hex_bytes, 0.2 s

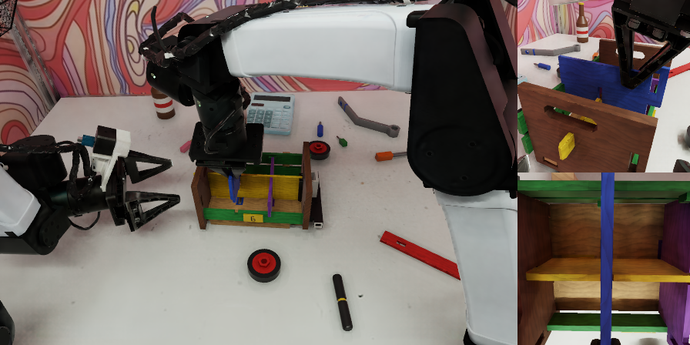R -51 378 411, 3 97 26, 100 0 -9, 5. L -162 390 406, 95 7 30, 30 0 -95, 87. Camera 495, -2 68 74, 100 3 0

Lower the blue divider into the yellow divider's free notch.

7F87FC805800800800FFF80080080080080080013D
